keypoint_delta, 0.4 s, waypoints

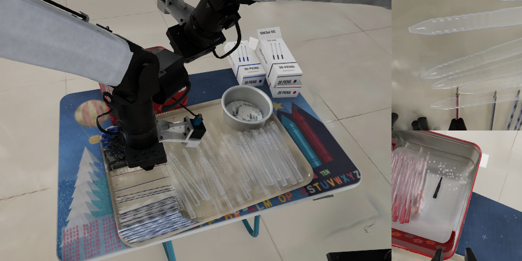R -15 360 496, -34 85 41, 78 0 63, 22. L -78 475 292, 3 100 -3, 29 -4 -96, 1. Camera 491, 3 78 63, 100 -4 0

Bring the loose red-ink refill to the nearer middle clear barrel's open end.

R500500500497500497503500503 L510494506508501517511499509
